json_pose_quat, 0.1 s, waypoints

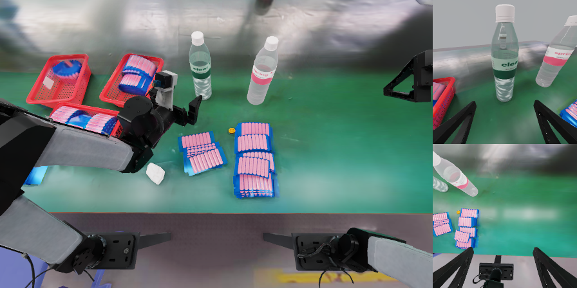R 273 -349 304, 44 1 -90, 3 -100 0, 95. L 418 91 116, 88 -44 -17, -45 -89 2, 95. Camera 58 -6 553, 41 1 -91, 0 -100 -1
{"right": {"position": [0.273, -0.349, 0.304], "rotation": [0.001, -0.975, -0.013, -0.223], "gripper": 0.095}, "left": {"position": [0.418, 0.091, 0.116], "rotation": [0.154, 0.747, -0.170, 0.625], "gripper": 0.095}}

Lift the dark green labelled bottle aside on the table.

{"left": {"position": [0.423, 0.089, 0.131], "rotation": [0.159, 0.725, -0.173, 0.648]}}
